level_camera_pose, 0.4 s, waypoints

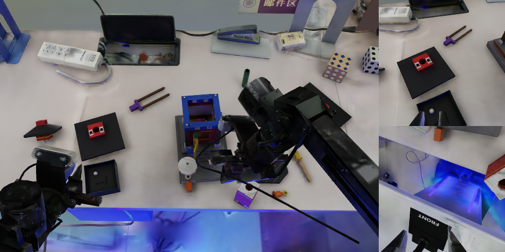R 75 658 242, -40 90 -14, 88 43 19, 35. L -244 669 271, 16 50 85, 98 4 -21, 16. Camera 862, -1 88 48, 100 1 0
R519664310460590486588543519035 L439667318516550585598504479016

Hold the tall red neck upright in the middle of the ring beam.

R520666307473596496596527505046 L430660318513557581599500483015
